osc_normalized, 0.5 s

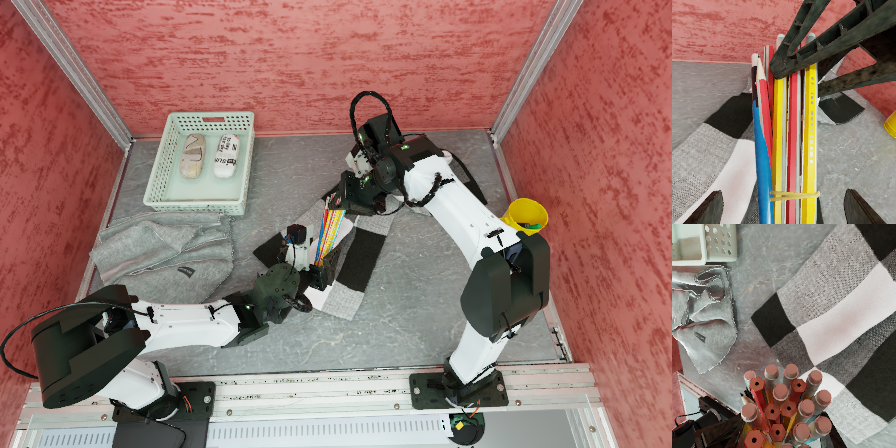R 347 -70 204, 12 56 -82, 4 -83 -55, 39. L 278 -29 161, 83 -51 -23, -46 -85 24, 70. Camera -83 -43 868, 51 -2 -86, -4 -100 0

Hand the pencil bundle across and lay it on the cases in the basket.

[0.000, 0.000, -0.002, -0.006, -0.005, -0.004, 0.29, 0.001, -0.001, 0.001, 0.004, -0.003, 0.008, -0.37]
